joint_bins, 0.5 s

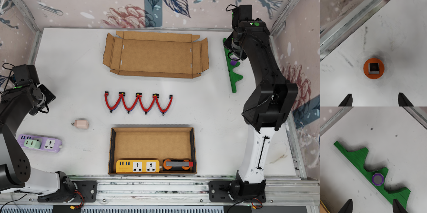R joints 3 132 125 -58 19 41, 539 -339 128, 40 -30 -87, -67 -74 -5, 49. L joints 17 92 55 -28 -16 -29, 327 444 66, 30 37 -88, 75 -66 -2, 55. Camera -12 -4 847, 38 -2 -92, 0 -100 2

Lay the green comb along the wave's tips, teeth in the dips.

128 127 115 142 126 127 138 128 128 127 129 128 128 154
